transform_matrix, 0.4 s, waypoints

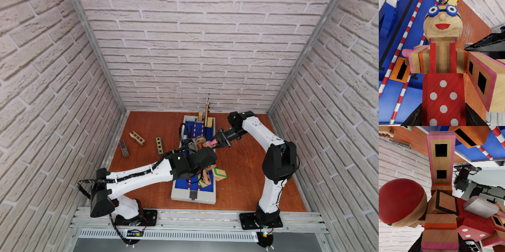R 293 -57 230, -32 87 -38, -83 -45 -33, 31. L 218 -18 233, 61 -35 -72, 21 -80 56, 46. Camera -118 50 890, 63 1 -78, 2 -100 1
right matrix: 0.456 -0.829 -0.324 0.293 -0.211 -0.454 0.865 -0.057 -0.865 -0.326 -0.382 0.230; gripper: 0.031
left matrix: 0.768 0.207 0.606 0.218 0.489 -0.800 -0.347 -0.018 0.413 0.563 -0.716 0.233; gripper: 0.046

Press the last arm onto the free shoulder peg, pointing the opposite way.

right matrix: 0.550 -0.750 -0.366 0.288 -0.138 -0.514 0.847 -0.060 -0.823 -0.415 -0.387 0.236; gripper: 0.000
left matrix: 0.873 0.182 0.452 0.217 0.401 -0.795 -0.455 -0.013 0.276 0.578 -0.768 0.250; gripper: 0.000
